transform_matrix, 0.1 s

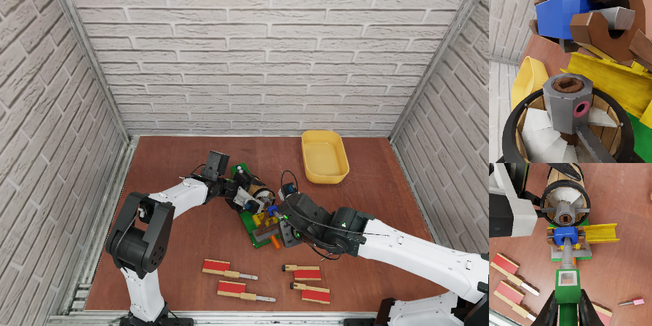R 228 -48 197, 53 27 -81, 36 -93 -7, 22. L 370 27 130, 17 -82 -55, -56 37 -74, 71. Camera -131 70 901, 63 0 -77, 0 -100 0
right matrix: 0.768 0.362 0.528 0.228 0.255 -0.929 0.266 -0.048 0.587 -0.070 -0.806 0.197; gripper: 0.022
left matrix: -0.809 -0.562 0.173 0.370 -0.434 0.373 -0.820 0.027 0.396 -0.738 -0.546 0.130; gripper: 0.071

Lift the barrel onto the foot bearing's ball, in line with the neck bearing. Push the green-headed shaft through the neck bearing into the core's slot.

right matrix: 0.769 0.365 0.524 0.233 0.259 -0.928 0.266 -0.045 0.584 -0.069 -0.809 0.195; gripper: 0.000
left matrix: -0.808 -0.563 0.172 0.370 -0.434 0.372 -0.820 0.027 0.398 -0.738 -0.545 0.130; gripper: 0.029
